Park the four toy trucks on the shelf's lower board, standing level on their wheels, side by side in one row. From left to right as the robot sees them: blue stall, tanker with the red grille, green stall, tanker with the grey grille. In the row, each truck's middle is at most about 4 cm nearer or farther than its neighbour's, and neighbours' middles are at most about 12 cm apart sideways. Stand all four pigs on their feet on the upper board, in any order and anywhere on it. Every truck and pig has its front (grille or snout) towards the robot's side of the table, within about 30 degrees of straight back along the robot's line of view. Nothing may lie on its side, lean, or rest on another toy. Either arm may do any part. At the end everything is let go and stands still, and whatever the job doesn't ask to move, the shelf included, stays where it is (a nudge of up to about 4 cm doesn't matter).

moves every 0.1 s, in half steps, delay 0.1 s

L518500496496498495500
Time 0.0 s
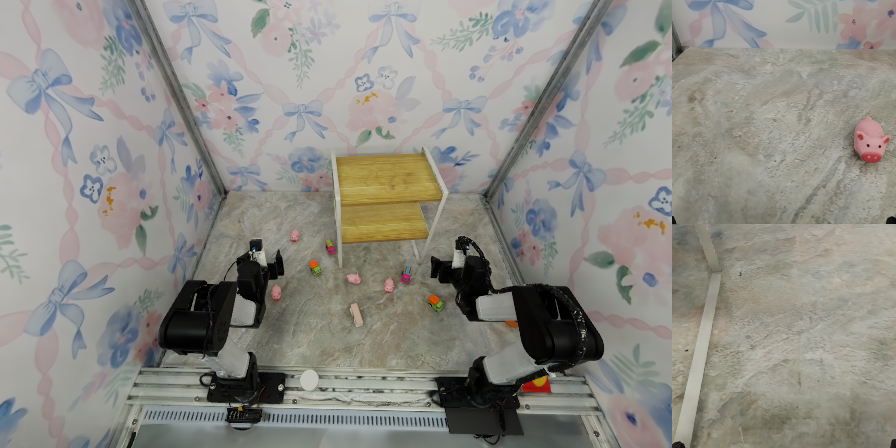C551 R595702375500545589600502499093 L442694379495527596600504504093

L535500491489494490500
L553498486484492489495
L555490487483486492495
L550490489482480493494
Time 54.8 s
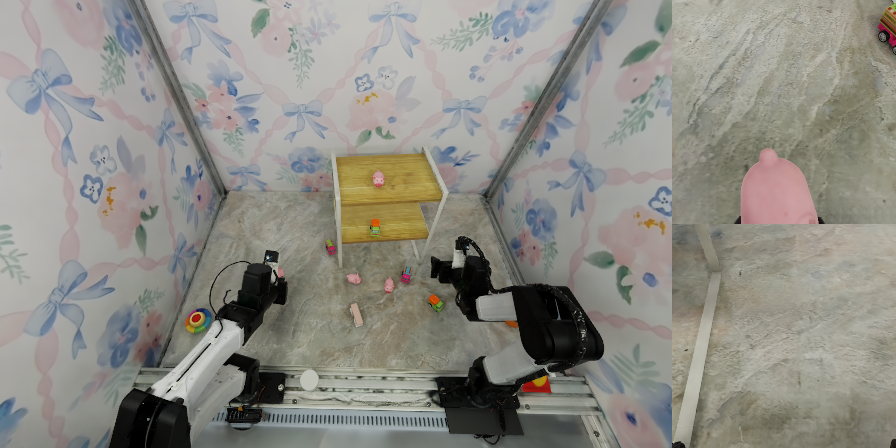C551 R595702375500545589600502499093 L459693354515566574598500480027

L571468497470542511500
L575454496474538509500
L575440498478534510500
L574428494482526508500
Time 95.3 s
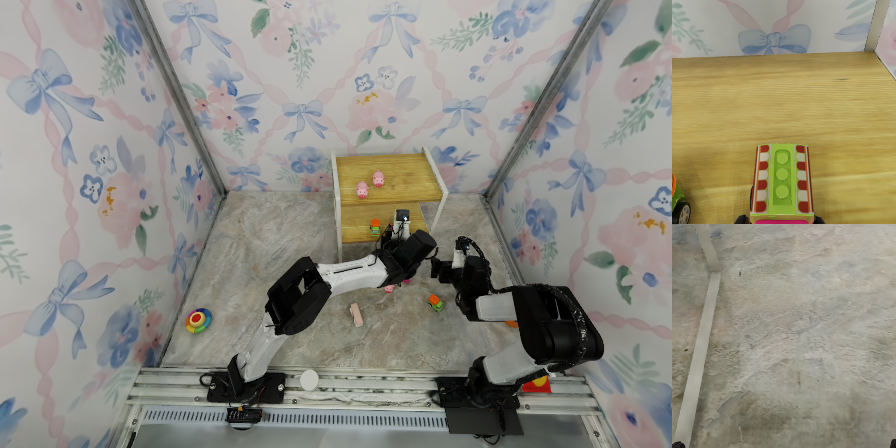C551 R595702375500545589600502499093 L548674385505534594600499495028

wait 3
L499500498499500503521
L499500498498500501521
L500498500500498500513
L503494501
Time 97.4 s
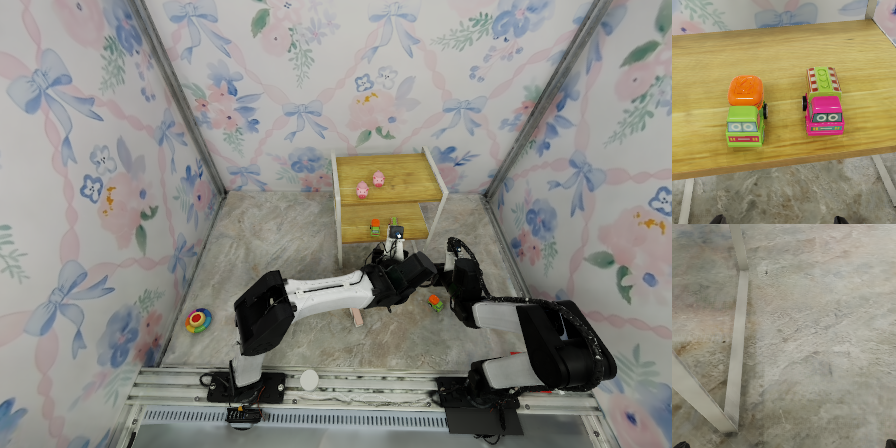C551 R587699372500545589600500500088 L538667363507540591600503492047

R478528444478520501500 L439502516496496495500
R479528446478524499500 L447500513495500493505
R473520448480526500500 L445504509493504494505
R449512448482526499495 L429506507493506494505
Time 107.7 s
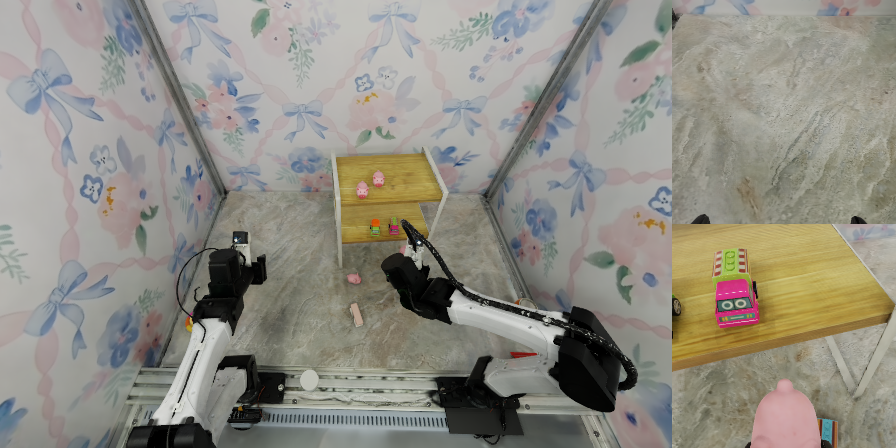C551 R552671360514546588598504482028 L441673361503550586600500497062

R518362496492490492500
R519366494492490492500
R523378492494488492500
R523382492495486493500
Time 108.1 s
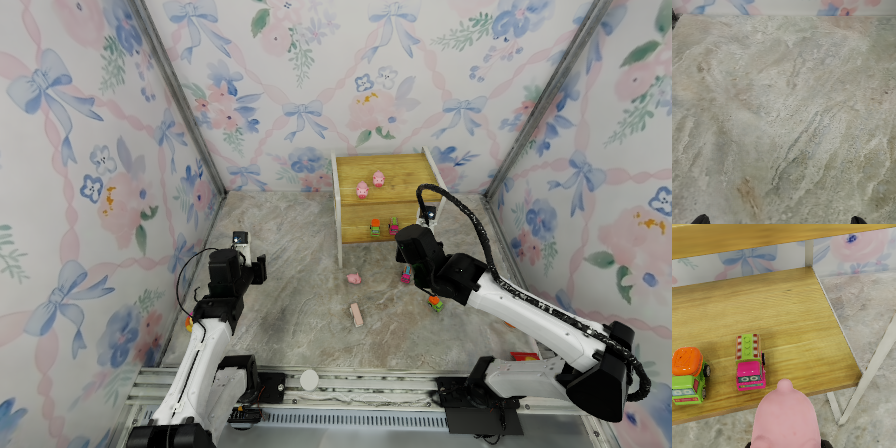C551 R554649362511547587599503486028 L441673361503550586600500497062

R521394493498486495500
R518398492498484496500
R513410494498484496500
R509418496500484496500
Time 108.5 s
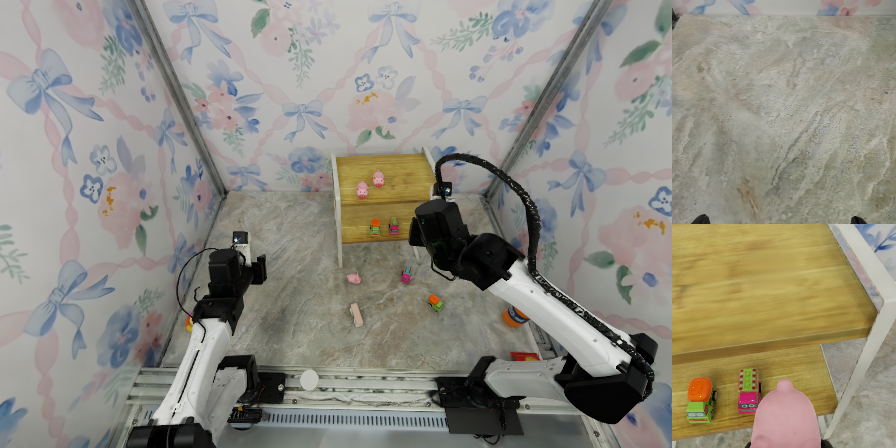C551 R558632363508547588599502490028 L441673361503550586600500497062

R505432498500486496500
R502444499498486496500
R501452497498488496500
R499456498500490500500
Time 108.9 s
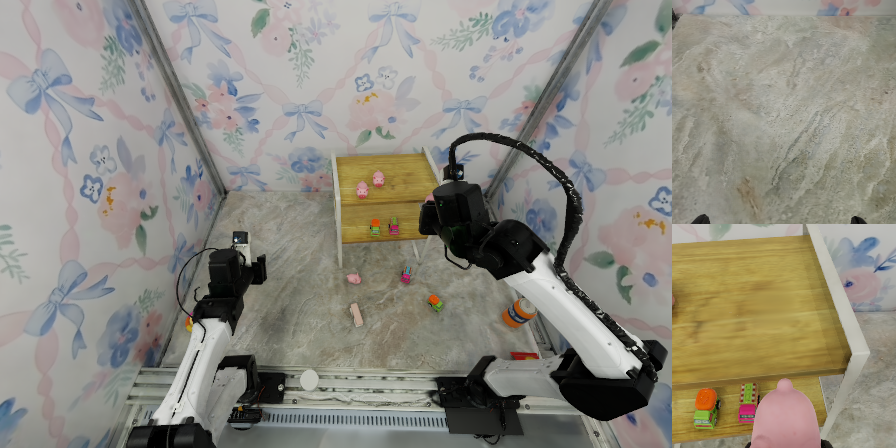C551 R559622363504547588600500495028 L441673361503550586600500497062

R497468497502492499500
R497478497503494501500
R497484497
R496482500
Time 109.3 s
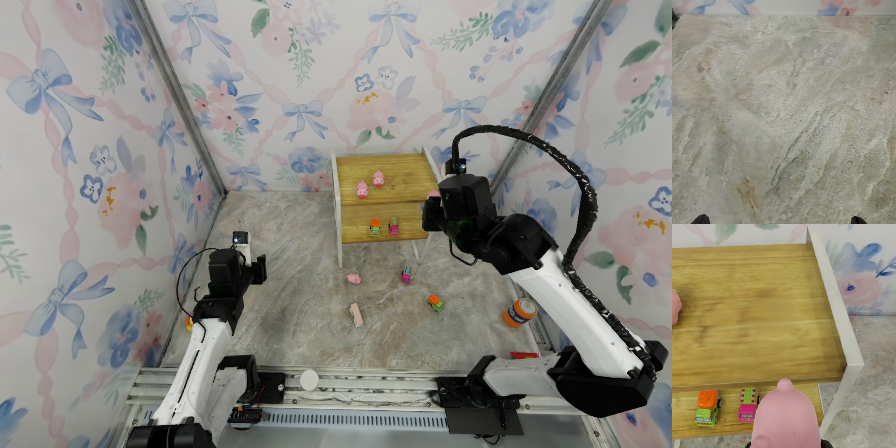C551 R560619363503548588600499498028 L441673361503550586600500497062

R496482500
R497482499
R498482501
R498484501
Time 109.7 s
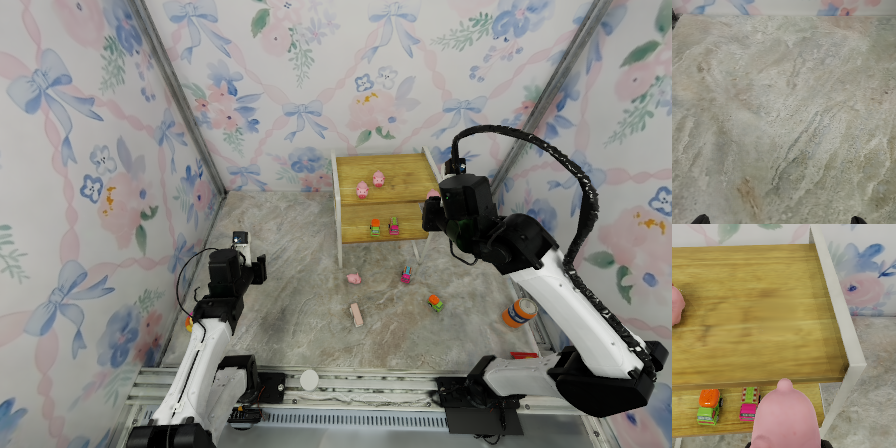C551 R559619363502548588600499499028 L441673361503550586600500497062

R498488501
R500496500
hold
hold
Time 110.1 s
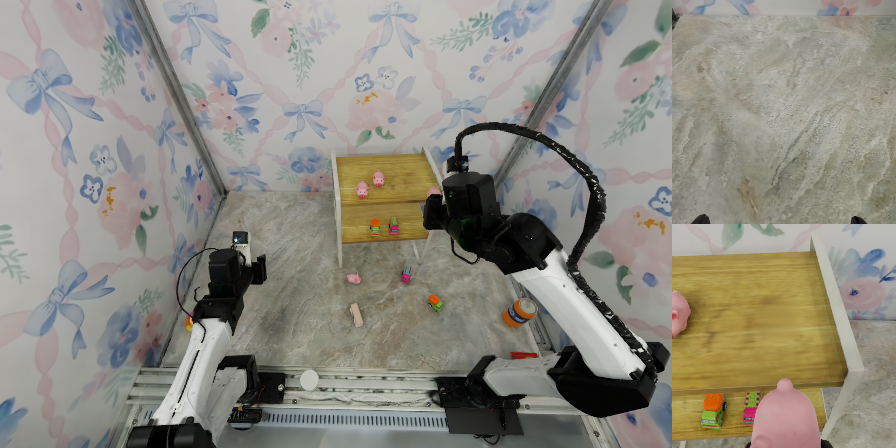C551 R559617362501547589600500499028 L441673361503550586600500497062

hold
R498502521
R498504540
R495512563
R488516577500496500500
R486520578503494501500
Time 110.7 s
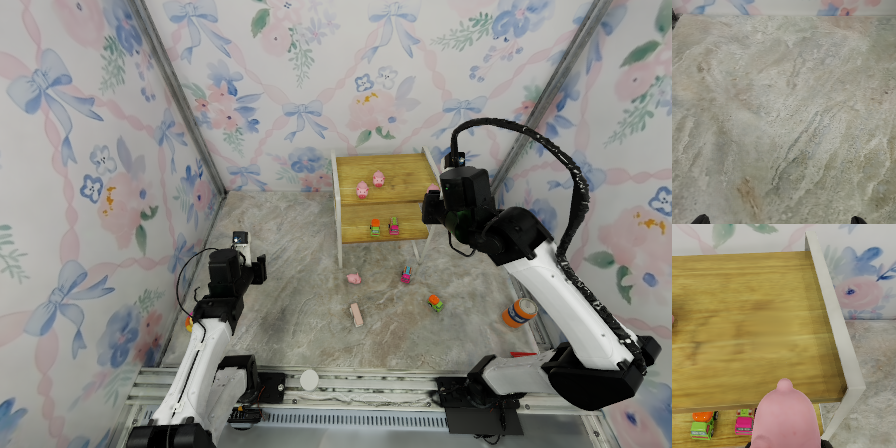C551 R560619367503548588600499497028 L441673361503550586600500497062

R485516570505494502500
R486508548506494504500
R486512539506496504500
R488520533503496503500
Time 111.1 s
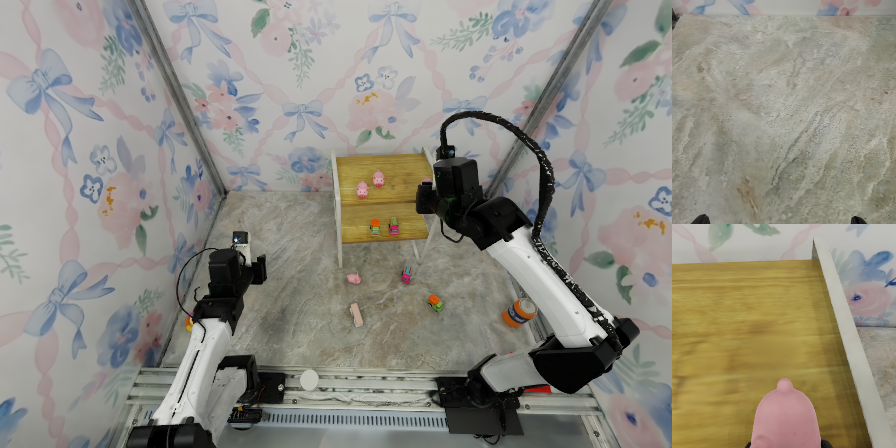C551 R560623378502548588600499498028 L441673361503550586600500497062

R490530533
R492528526
R491528519
R494524516
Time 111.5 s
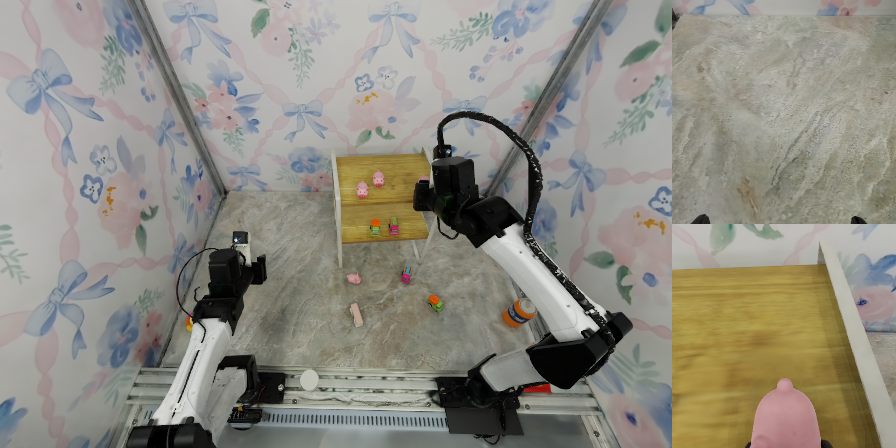C551 R559625382501547588600500499028 L441673361503550586600500497062

R496528515
R496528515
R495528513
R495528513
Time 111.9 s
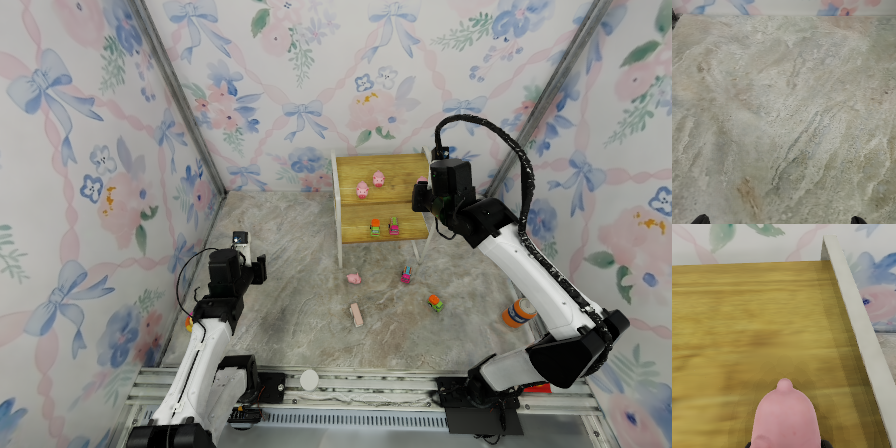C551 R559627384501547588600500499028 L441673361503550586600500497062

R496524511
R495516509
R496512506
R496512506
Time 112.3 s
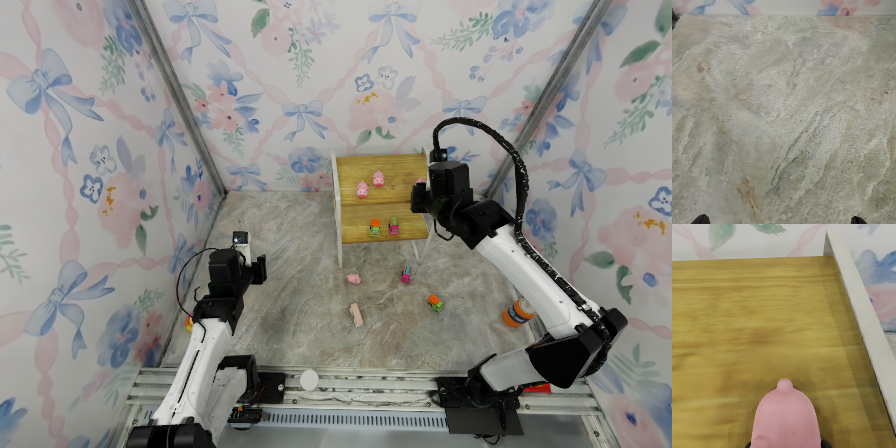C551 R559629385500547588600500500028 L441673361503550586600500497062

R496514506
R496514506
R497514503
R499510503
